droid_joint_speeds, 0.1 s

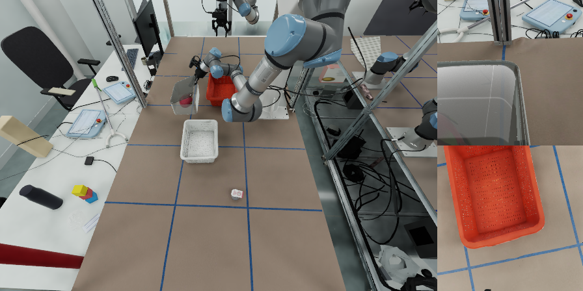R joints 59 -75 141 -123 129 -33, 376 -367 371, 3 8 -100, 97 -25 0, 70. L joints -27 -150 -75 -99 -69 -69, 601 -43 168, 64 4 -76, -1 -100 -6, 3. Camera 337 1120 1022, 3 -58 -81, -100 -3 -2

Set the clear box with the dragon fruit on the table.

[-0.10, 0.10, 0.01, -0.08, -0.06, -0.04, 0.21, 0.02, -0.07, 0.20, -0.13, 0.02, -0.01, 1.00]
